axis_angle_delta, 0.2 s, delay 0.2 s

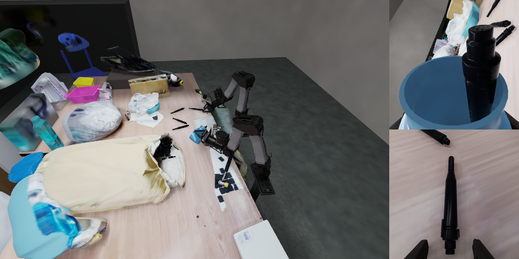R 255 -457 17, 76 -22 -62, -30 -95 -3, 49. L 352 -64 110, 73 -68 -4, -31 -28 -91, 83. Camera 461 783 954, -7 -73 -68, -100 9 0

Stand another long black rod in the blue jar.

right position: 0.5 -0.4 -0.8; rotation: -0.88 -0.47 -0.01 2.1; gripper: 5.0
left position: 0.0 0.0 0.0; gripper: 4.2
